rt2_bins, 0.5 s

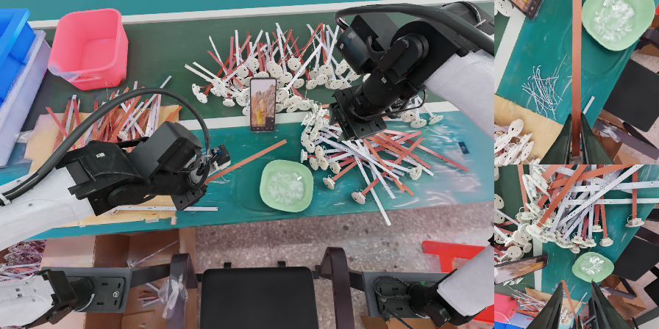R 352 -196 185, 9 6 -99, -93 -34 -10, 36. L 244 115 113, 21 -31 -93, -86 -51 -3, 10. Camera 96 2 610, 37 1 -93, 1 -100 -1

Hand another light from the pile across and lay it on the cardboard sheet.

0 134 114 132 129 127 129 153 141 174 119 130 132 179 255
